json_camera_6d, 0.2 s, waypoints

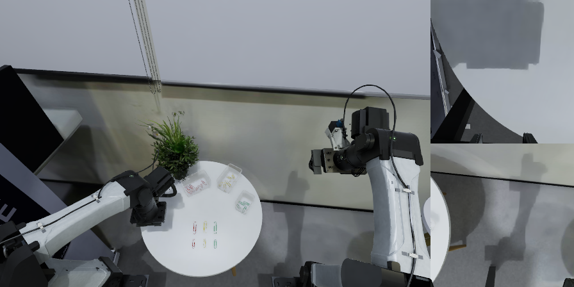R 340 67 629, 1 26 97, 100 1 -1, 92. L -208 267 702, -3 65 76, 100 -1 5, 29. Camera 806, 1 -70 -72
{"right": {"position": [0.340, 0.067, 0.629], "rotation": [0.008, -0.966, 0.258, 1.000, 0.006, -0.009], "gripper": 0.092}, "left": {"position": [-0.208, 0.267, 0.702], "rotation": [-0.039, -0.761, 0.647, 0.999, -0.009, 0.050], "gripper": 0.029}}

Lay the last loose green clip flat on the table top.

{"right": {"position": [0.340, 0.067, 0.629], "rotation": [0.008, -0.966, 0.257, 1.000, 0.006, -0.009], "gripper": 0.092}, "left": {"position": [-0.216, 0.266, 0.699], "rotation": [0.013, -0.764, 0.645, 1.000, 0.017, -0.001], "gripper": 0.030}}
